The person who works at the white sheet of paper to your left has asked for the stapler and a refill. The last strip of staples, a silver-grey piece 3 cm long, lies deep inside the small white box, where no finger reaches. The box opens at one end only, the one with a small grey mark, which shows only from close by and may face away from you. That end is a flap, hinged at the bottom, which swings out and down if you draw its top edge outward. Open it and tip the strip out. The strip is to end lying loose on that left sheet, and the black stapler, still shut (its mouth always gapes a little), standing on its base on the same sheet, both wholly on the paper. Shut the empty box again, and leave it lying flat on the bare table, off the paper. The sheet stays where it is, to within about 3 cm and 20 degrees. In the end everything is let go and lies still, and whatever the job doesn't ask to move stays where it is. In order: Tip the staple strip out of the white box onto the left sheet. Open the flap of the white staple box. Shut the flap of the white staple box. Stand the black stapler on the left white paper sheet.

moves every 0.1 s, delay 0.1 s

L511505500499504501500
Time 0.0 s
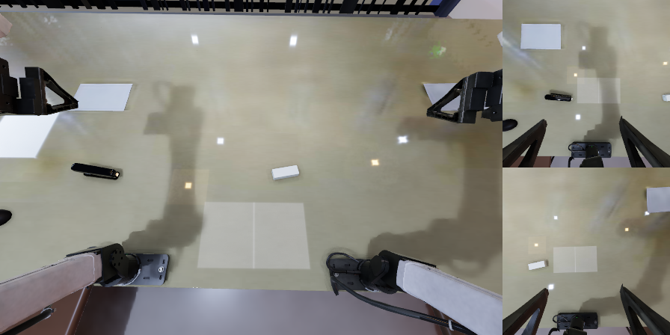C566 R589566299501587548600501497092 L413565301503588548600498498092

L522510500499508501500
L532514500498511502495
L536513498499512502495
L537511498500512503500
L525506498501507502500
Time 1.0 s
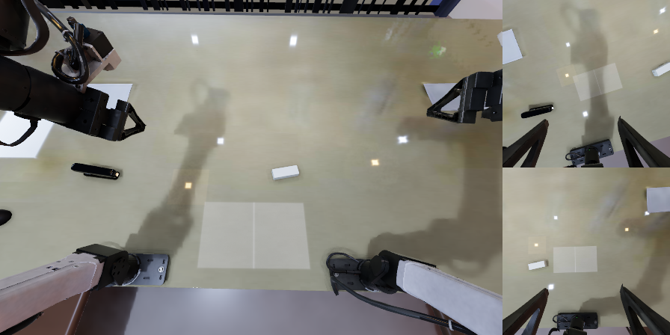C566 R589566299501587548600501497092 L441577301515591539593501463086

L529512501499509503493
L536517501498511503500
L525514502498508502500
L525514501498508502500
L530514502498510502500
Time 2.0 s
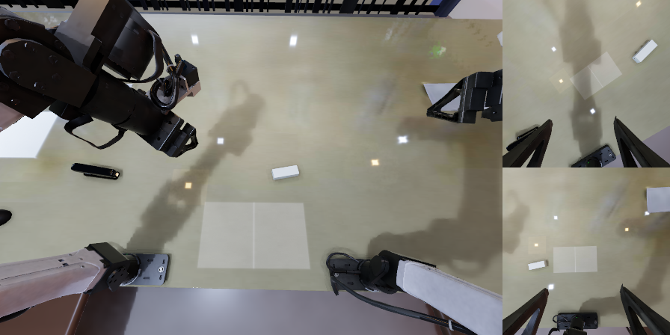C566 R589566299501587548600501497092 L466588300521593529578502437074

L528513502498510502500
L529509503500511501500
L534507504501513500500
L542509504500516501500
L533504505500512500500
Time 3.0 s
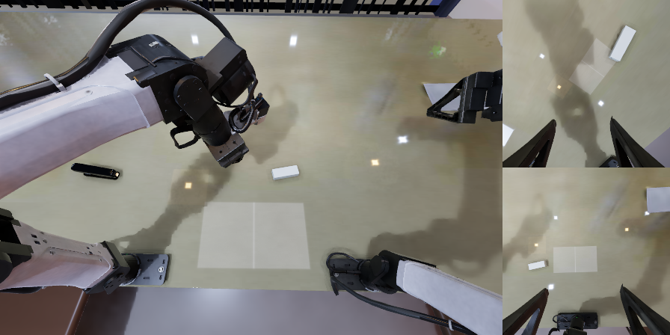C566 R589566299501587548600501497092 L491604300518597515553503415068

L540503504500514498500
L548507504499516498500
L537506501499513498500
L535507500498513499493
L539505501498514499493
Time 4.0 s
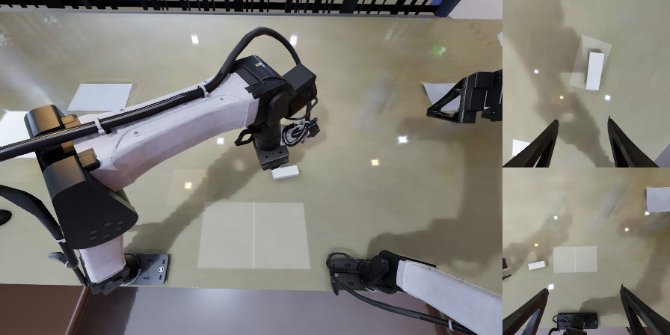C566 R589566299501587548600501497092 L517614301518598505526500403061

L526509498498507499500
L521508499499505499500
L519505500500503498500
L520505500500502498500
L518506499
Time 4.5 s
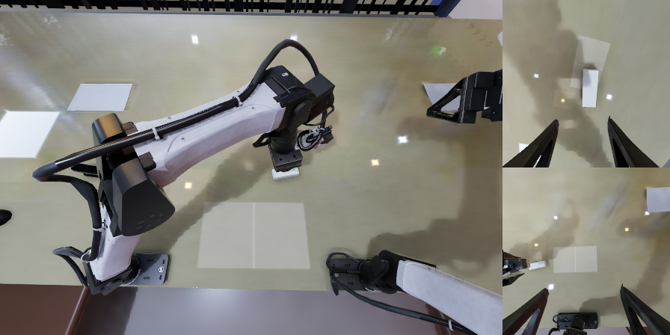C566 R589566299501587548600501497092 L524620301516599503520499402061

L516506499
L513504500
L513503500500501499500
L513502500
L513504500
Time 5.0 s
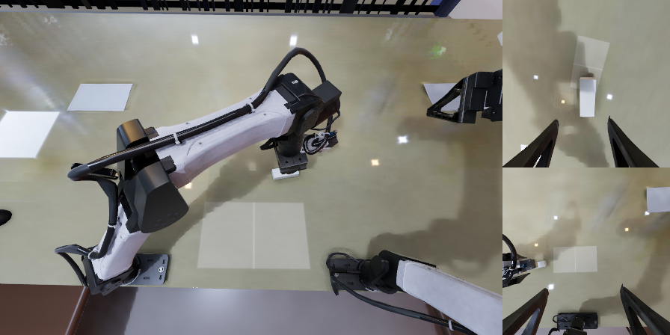C566 R589566299501587548600501497092 L528623301516599502518499402061

L511503500
L508501500
L507499501
L506498500
L506498501
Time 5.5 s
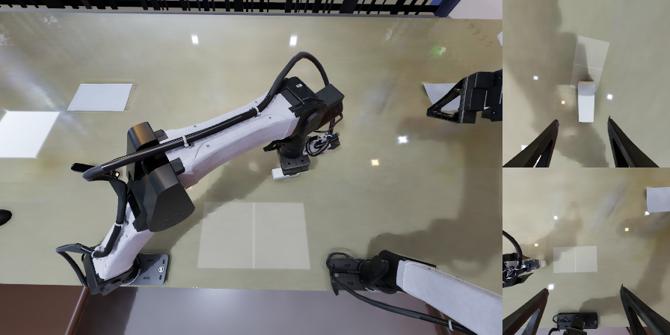C566 R589566299501587548600501497092 L529624301516599502518499402061

L506498500
L505499500
L503500499
L502500500
hold
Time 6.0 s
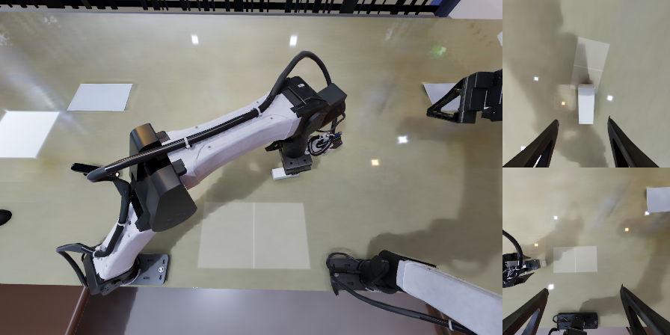C566 R589566299501587548600501497092 L530623301517599502518499402061

hold
hold
hold
L500505499499500501500
L501511499
L502520498499500502500
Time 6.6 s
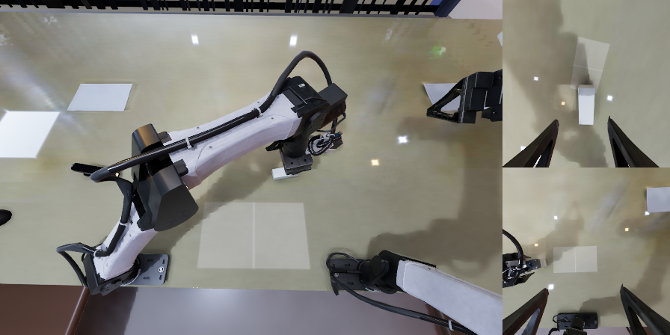C566 R589566299501587548600501497092 L530624301516599502518499402061

L503525497499499503500
L500525495498499504500
L497526496498500505500
L496523498499500504500
L495521498499500504500
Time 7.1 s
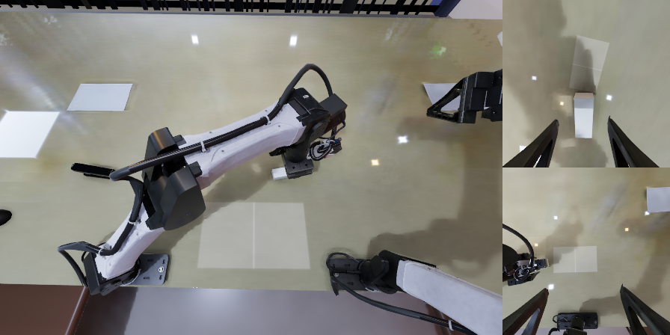C566 R589566299501587548600501497092 L532630301515599501519498402061

L494519498499500504500
L494518498499500505500
L494519498499500505500
L495519498500500505500
L495515499500500504500
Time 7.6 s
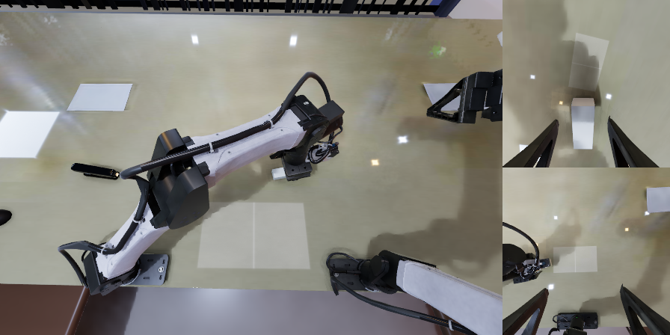C566 R589566299501587548600501497092 L532635300513599500519497402061

L495512500501500503500
L495510500501500503500
L494510500501499503493
L494510499500499504493
L493509499500500504486
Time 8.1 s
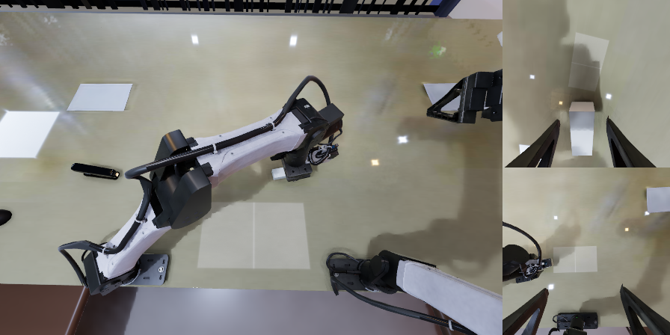C566 R589566299501587548600501497092 L533636300513599500519497402055

L494509499500500503486
L495506500501500503486
L495506499500500503486
L496503500500500502486
L497503499500500501486
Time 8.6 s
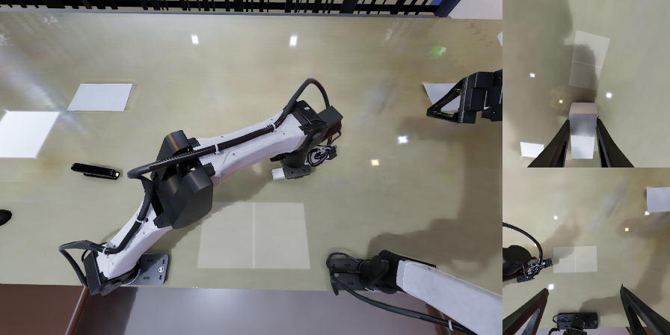C566 R589566299501587548600501497092 L532638300511599500519498402031

L497503499500500501486
L497503499500500501486
L497503499499500501493
L497503499499500501493
L497503499499500501493
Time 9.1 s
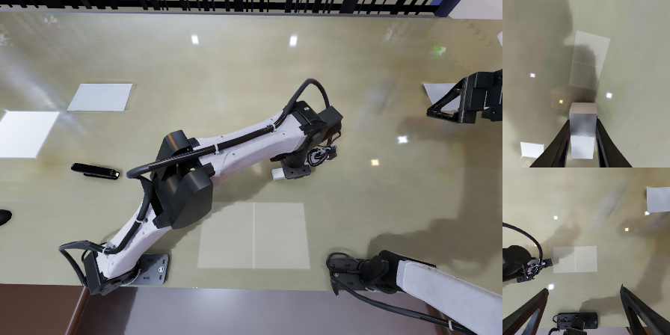C566 R589566299501587548600501497092 L532638300511599500519498402030

L497503499
L497503499
L497503499
L497503499
L497503499
L497503499
L497503499
L497503499
L497503499
L497503499
L497503499
L497503499
R497501500501498499500 L495497498
R493502500502496498500 L492490497
R485504499505491495494 L487478497499499501490
R477504498507486492494 L483467497500498501490
R473504495509483489492 L480461501501492499490
R472506495509482488495 L480456508503487496490
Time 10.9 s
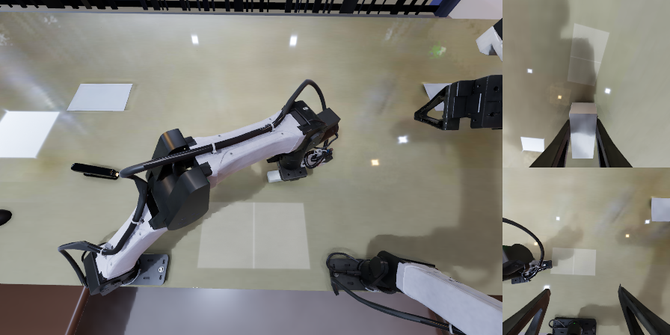C566 R580568299498583556599494512083 L525636297504600497522496402030

R473508495509481487493 L478454515504480494490
R474509496508481486495 L475454520505475493490
R474509496508482486492 L474457521505473493490
R474508497509482486494 L475459521505472494490
R475508497509482486493 L475460520505472494490
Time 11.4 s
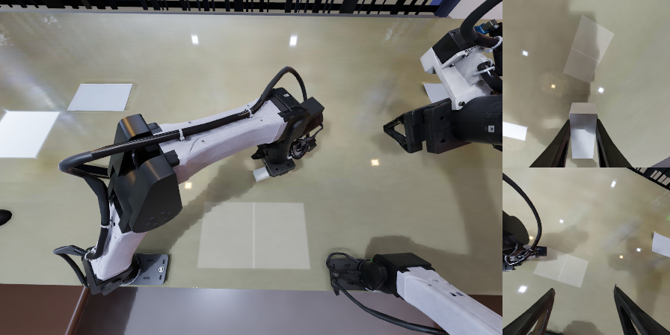C566 R568572298494577564591478535072 L515630300504600498546497411030

R476508497509482486495 L474461520506472494490
R476509497509482486492 L473461520506472494490
R476509497510482485494 L474461520506472494490
R476509497510482485493 L474461520506472494490
R476508498510483485495 L473463519506472494490
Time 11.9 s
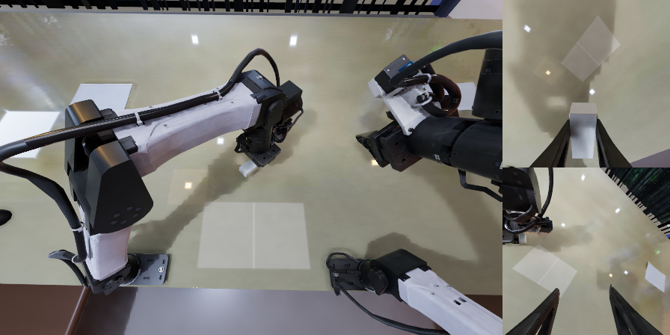C566 R555576297487569571574459553060 L503624305503600501572499431030

R476508498510483485492 L471463518506472495490
R476509498510482485494 L470463518506472496490
R476509498510482486493 L470463518506472496490
R475508498511482486495 L470464517506472496490
R474508497511482485493 L469465517506472496490
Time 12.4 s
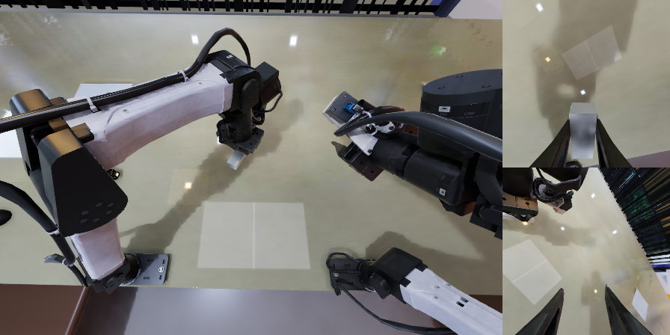C566 R543580297477561576552442563049 L491619310501600504591501459030

R475509497511481485495 L469465517506472496490
R475509498511481485492 L471466515506474496490
R474510498510481485494 L474467514506476496490
R473511497510481484493 L481470511506482496490
R472513497510481484495 L486473510506486496490
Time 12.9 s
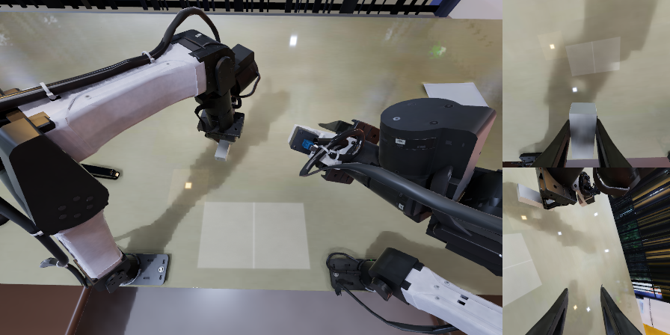C566 R529583296465554576522426563036 L480614314499600505599502489030

R472513498510481484492 L492475508506491496490
R472513498510480484494 L494475506506494496490
R472513497510480484493 L496475506506496496490
R470514496510479485495 L496476506506497496490
R468514495510478485492 L496476506506498496490
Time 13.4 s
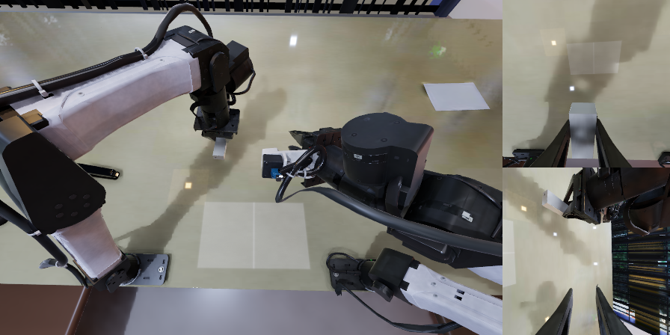C566 R519587297457550575498416555025 L480614315499600505600502493030

R467515494509478485494 L496476506506498496490
R467515493509477485493 L497479505505498497490
R467515493509477486495 L499486504504499498490
R467514492510476486493 L502493505
R466514492509476486495 L502496504
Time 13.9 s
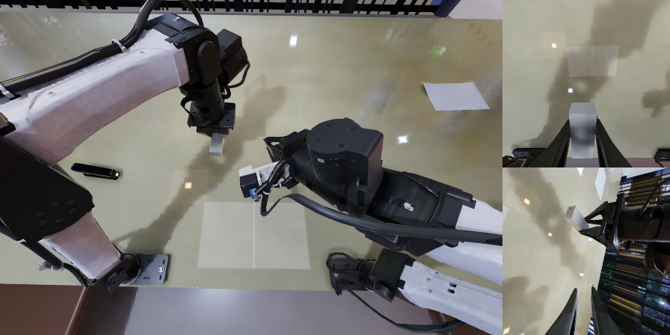C566 R507591297447549569471413540013 L478609315501600509600500495030

R465514492510476486495 L502496503
R464511492510476487500 L501498502
R463505494510477489500
R463499497510478491500
R463494502509482494495
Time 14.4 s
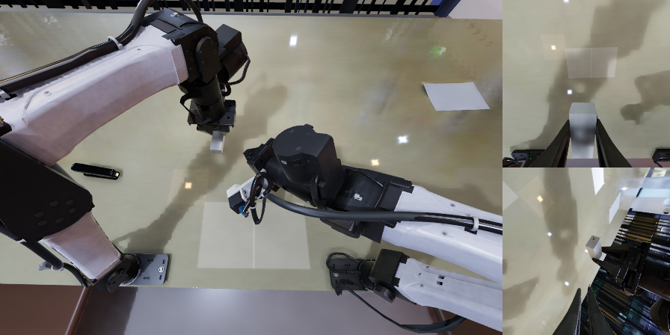C566 R496600296440555558447418522007 L479607316502599510600499495030

R464493505508486497495
R466493509506490499500
R471493510504493500500
R476492508502495502500
R479491507502496503500
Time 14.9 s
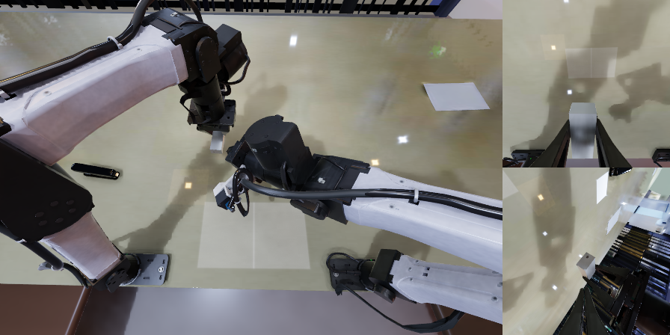C566 R487602300438555555441421513000 L479607316502599510600499495030

R481491506502497503500
R482491506501497502500
R483491505501497502500
R484491505501497502500
R485493504501497502500
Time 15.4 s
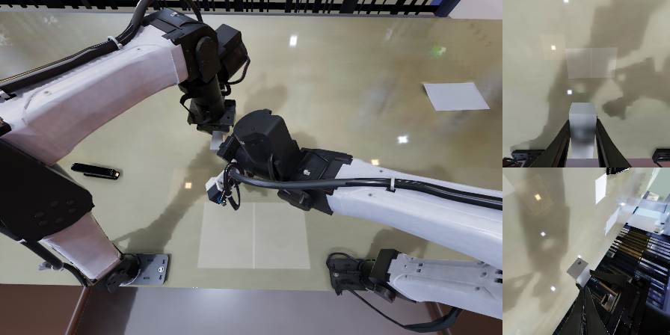C566 R482602302437555555441420512000 L479607316502599510600499495030

R485494504501497502500
R487493503501497502500
R488491502502497503500
R490490501502497503500
R491490501501497502500
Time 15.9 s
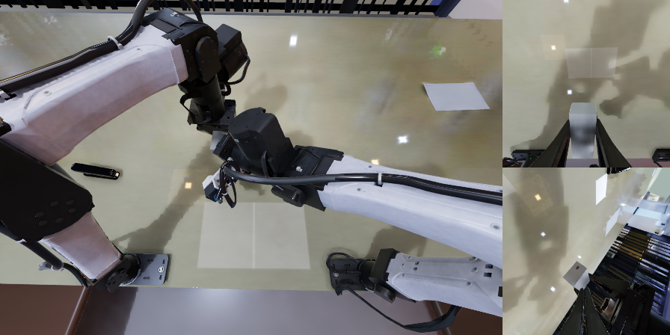C566 R481602303437555555441420512000 L479607316502599510600499495030

R491492500501498502500
R491492500501498502500
R494495500
R495496499
R496497499
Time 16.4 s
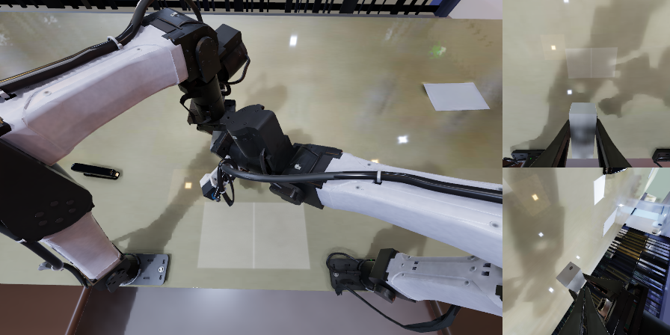C566 R479601304435554554442419510000 L479607316502599510600499495030

R497498499
hold
hold
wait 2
R500501500
R500503499
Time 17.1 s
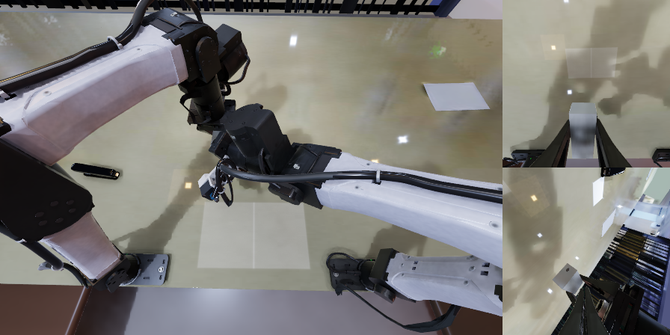C566 R479600304435553554442419510000 L479607316502599510600499495030

R501508498
R501513498
R503519496
R506524495498500497500
R508525495497501496500
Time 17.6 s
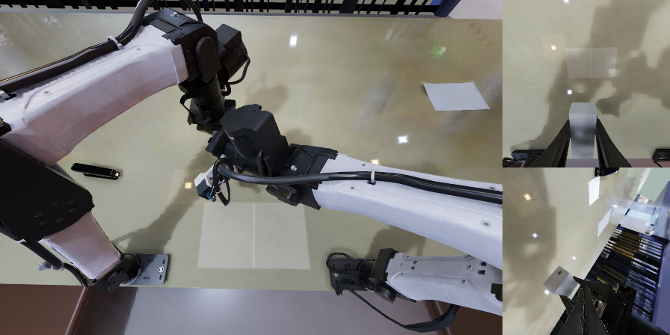C566 R477599304432549555445417507000 L479607316502599510600499495029

R508525495497501496500
R507524495498501496500
R508525494498501496500
R508525495498501496500
R509523496498501496500
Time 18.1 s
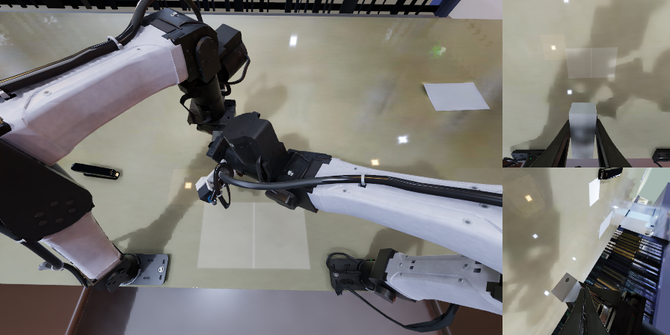C566 R476603303432550554445417507000 L479607316502599510600499495029

R509521497498502496500
R509518497498502496500
R509517497498502496500
R509516497498501496500
R509517497498501496500
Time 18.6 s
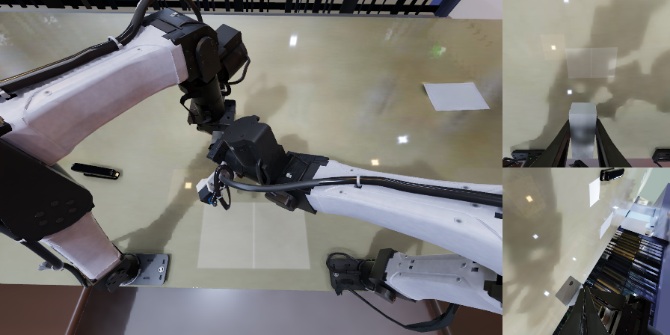C566 R477605302432551554444417507000 L479608316502599510600499495030

R507513498498501497500
R507511498498501497500
R506509499498501498500 L500498500
R505508499 L500497500
R505508499 L500497499
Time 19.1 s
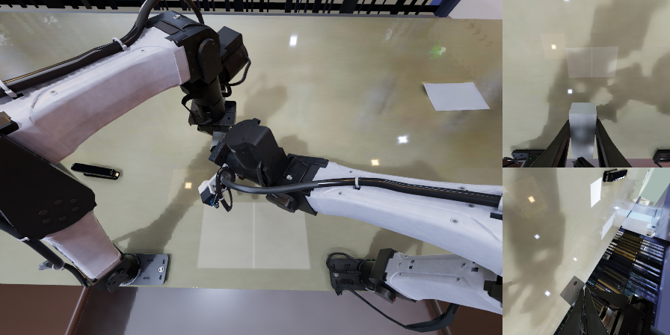C566 R477606302433551554444418507000 L479608316501600509600499495030

R505508499 L500497499
R504508499 L500497500
R503507500 L500497499
R502506500 L500497499
R502505500 L500497499
R502505500 L500498499
R502505500 L500497500
R501505499 L499498499
R501505499 L500498499
R501505499 L500498499
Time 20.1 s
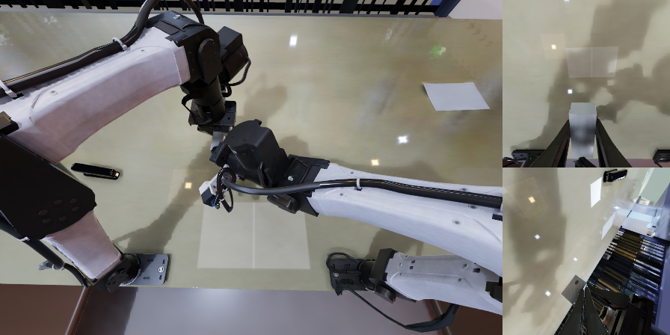C566 R478606302433551554444418508000 L479608316501600509600499495030

R502505500 L499498499
R502505500 L499498499
R502505500 L499498499
R501505499 L500498499
R501505499 L499498499
R501505498 L499498499
R501504497 L499498499
R501504494 L500498499
R501503492 L500497500
R501503493 L500497500
R500502494 L500497500
R499501495 L501498500
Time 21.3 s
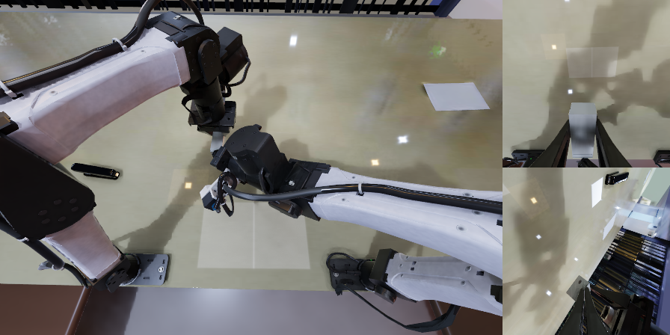C566 R478607298433552553443418508000 L478608317500599511600500496030

R500499498 L501499499
R497487506503502503500 L503505498497500499490
R491474508505501507500 L504512500496500501490
R489473508505501507500 L503513500496500501490
R489473507504500507500 L503513502497500501490
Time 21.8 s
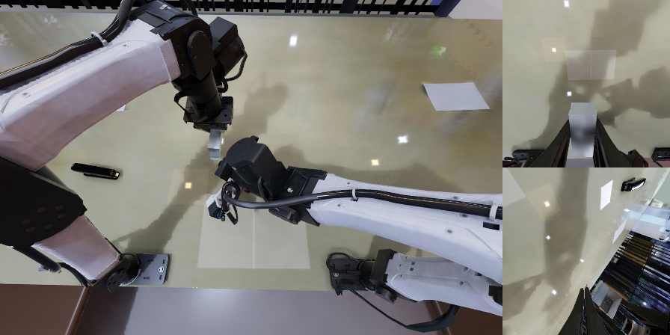C566 R481615296438559551437423512000 L478605316503599513600498496030

R489473507504500508500 L502512502497500502490
R489473506504500507500 L501509501
R489475506504500507500 L501504502
R492479504503500505500 L501498502
R495486503502500504500 L501497502
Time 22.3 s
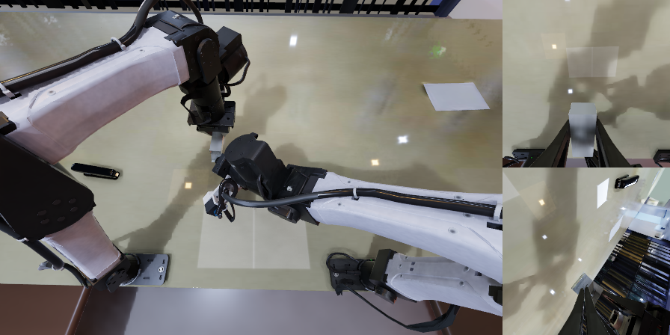C566 R478610298435555553441420510000 L478608316501599510600499496030

R498491501
R499493500
R500495499
R500495500
R500497500
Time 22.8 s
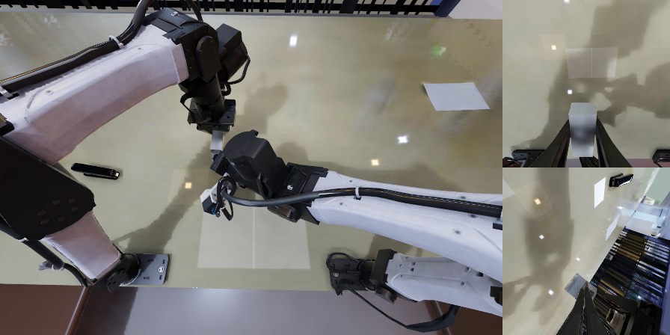C566 R478608298434553554442419510000 L479607316501599510600499496030

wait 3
L496500503
L493499507
L483499515500499499490
L475499521501497499490
L466499521501492497490
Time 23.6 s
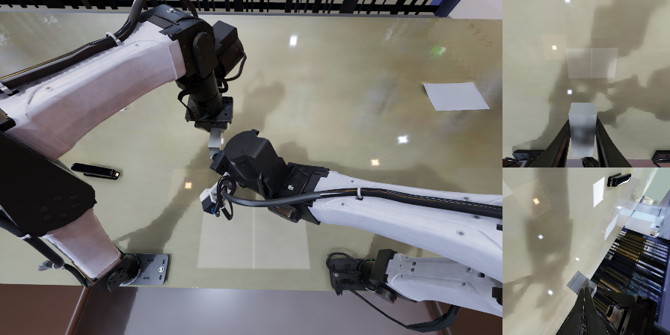C566 R478608298434553554442419509000 L474607320502599510600499499030

L462498519501488496490
L472498512501490496490
R500503501500500501500 L470498508501488495490
R501505502499501503500 L468498506502486494490
R502509501 L469495504502486494490
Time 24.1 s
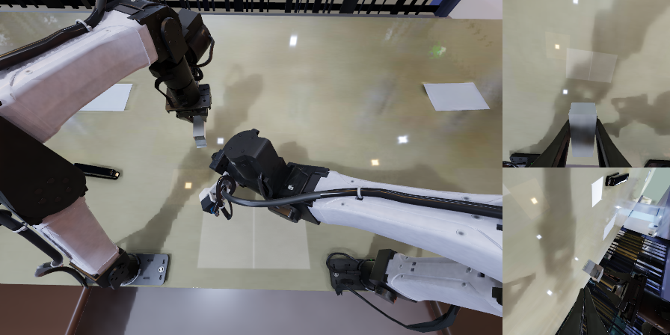C566 R477606299433549555445417508000 L461609328504599511599495514030

R505520502497503503500 L465490505503484494490
R508528504496504504500 L465488506504482493490
R510534503494503502500 L470490504503484494490
R511542504492504501500 L467491504503483494490
R509545504492504502500 L466492505503483493490
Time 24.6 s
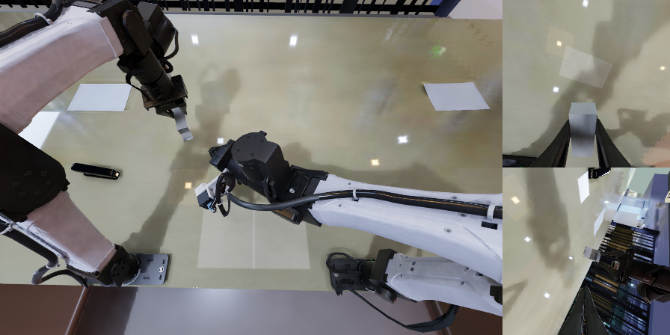C566 R476605301429538559459409508000 L446608333507599514592488538030

R509544502492503501500 L470491503503485493490
R510545502491503501500 L468490504503483493490
R510543503492503503500 L467490505504482493490
R509541503492503501500 L472490505504485494490
R510544501491503500500 L469490506504484494490
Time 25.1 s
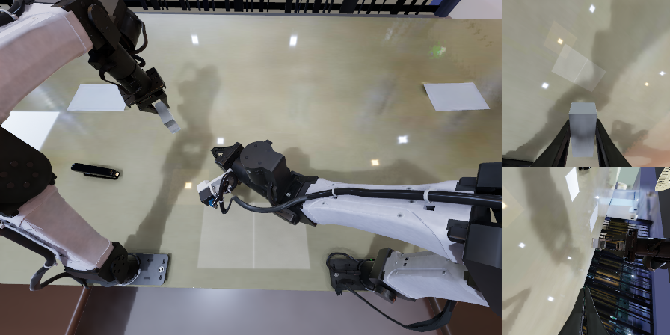C566 R477610304428532561469406512000 L433608337510598518581482555030

R509541502492503502500 L468490507504483493490
R509539501493502501500 L472490508504484494490
R510538500492502498500 L469490511505483494490
R509532498493501498500 L468489514505482493490
R508528498494501498500 L471492513504484494490
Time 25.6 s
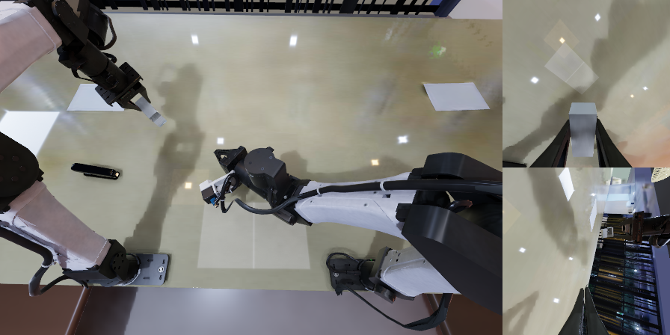C566 R477614305427527562477404515000 L420606341512597523566475571030

R508526497494501497500 L468496514503483494490
R509525496494500495500 L468499514502482493490
R508523496495500495500 L472499512502485494490
R508521496495500495500 L469499512503483494490
R508519495496500495500 L467499514504482494490
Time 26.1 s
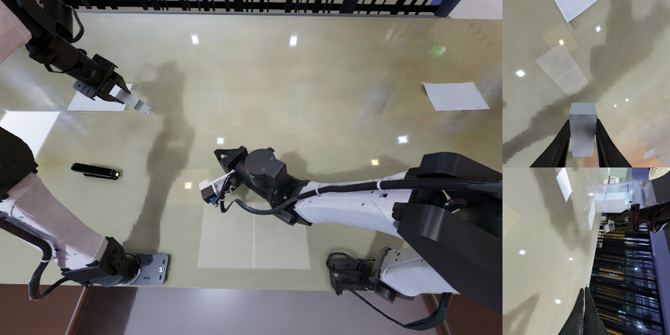C566 R477614305427528562478404517000 L406605345512595528548470583030

R508518495496500495500 L472499513504484495490
R507516496496500496500 L469501513504483496490
R507515496497500496500 L467502514505481497490
R507514496497500497500 L473501512505484497490
R507514496497500497500 L469504510505482498490
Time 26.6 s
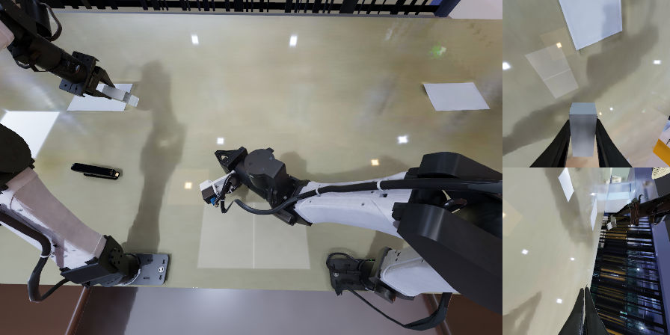C566 R477615305427529562477404518000 L393606350509593536527463589030

R507514496497500496500 L466506513506480499490
R505511497498500497500 L473506508503484499490
R503506499 L469511505502482499490
R502503500 L464512509504479500490
R501502500 L470509506503483501490
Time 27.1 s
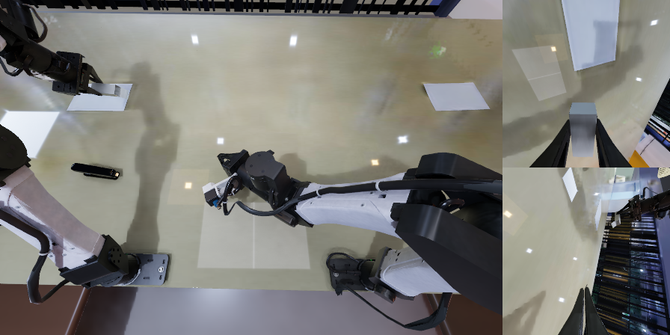C566 R479618304428532562475405520000 L382606357502589546508454588030

L467513502501481500490
L463514506502479501490
L469513504502482501490
L465512504502480501490
L461508508504478501490
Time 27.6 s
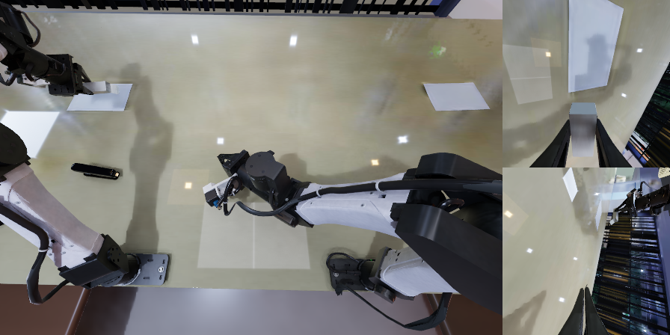C566 R479619304428533562474405520000 L371610360492587548489451586030

L468507506503482501490
L465508506503482502490
L464505508504482503490
L469502507504485503490
L470504505502487503490
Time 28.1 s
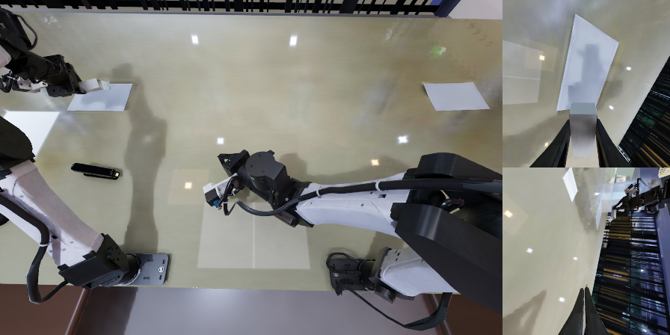C566 R479619304428533562475405520000 L360614364481585549472447580030

L472503505502489504490
L473503506502491504490
L479503503501493504490
L481502503500495504490
L483501503500496504490
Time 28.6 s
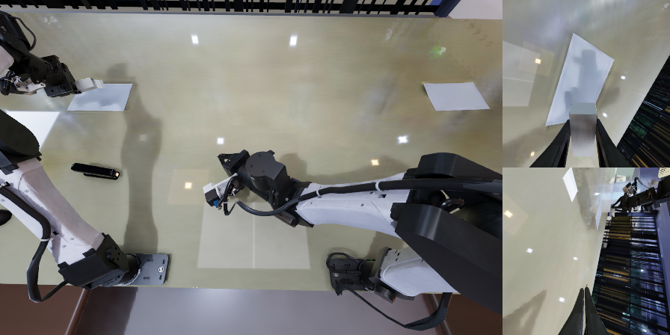C566 R479618304428533562475405520000 L354616366475584549466445577030

L483502503500496504490
L484504500499497504490
L485504499498497504490
L485504500498497504490
L485503500499498504490
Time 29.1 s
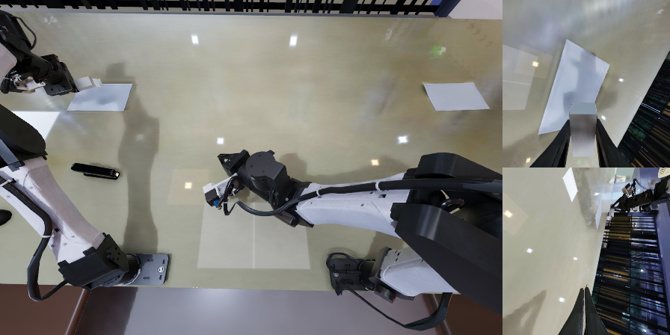C566 R479618304428533562475405520000 L351617368472583548467444576030

L487502499499498503490
L489501497499498503490
L490500497499498503490
L491500497499499503490
L492500497499499503490
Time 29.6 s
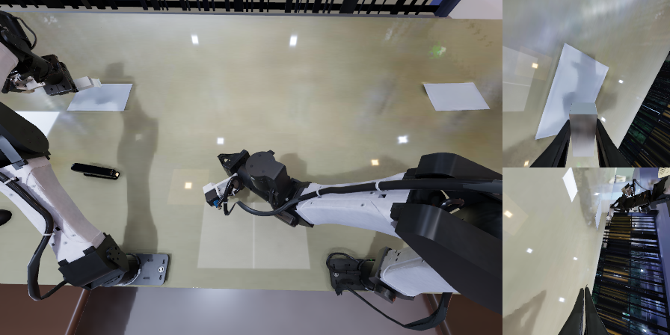C566 R479618304428533562475405520000 L349617369471583548466444576030

L492500497
L493500498
L495500499
L497500500
hold
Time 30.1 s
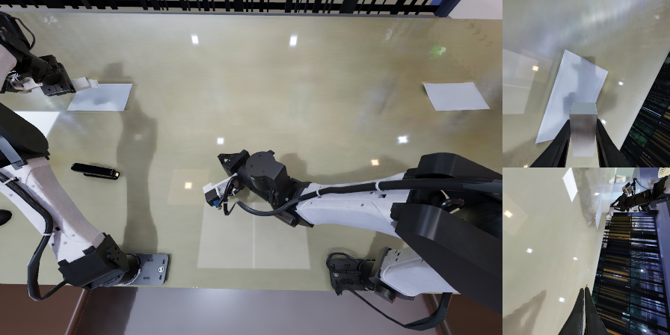C566 R479618304428533562475405520000 L347617368469583547467444576030

hold
hold
L500503501500500501490
L499507502499500503490
L498514504497500506490
L499523503494500508490
